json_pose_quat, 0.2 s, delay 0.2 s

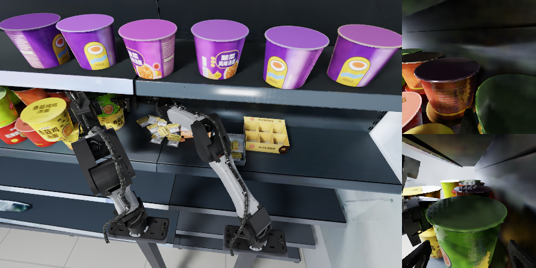R 395 353 181, -2 99 11, 100 2 0, 92. L 341 478 185, 79 61 8, 61 -79 0, 0. Camera -277 -49 657, 71 8 -70, 11 -99 0
{"right": {"position": [0.395, 0.353, 0.181], "rotation": [0.531, -0.469, -0.476, -0.521], "gripper": 0.092}, "left": {"position": [0.341, 0.478, 0.185], "rotation": [0.237, -0.643, -0.217, -0.695], "gripper": 0.000}}

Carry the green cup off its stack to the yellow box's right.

{"right": {"position": [0.387, 0.362, 0.171], "rotation": [0.533, -0.472, -0.478, -0.515], "gripper": 0.093}, "left": {"position": [0.362, 0.464, 0.182], "rotation": [0.180, -0.662, -0.169, -0.708]}}
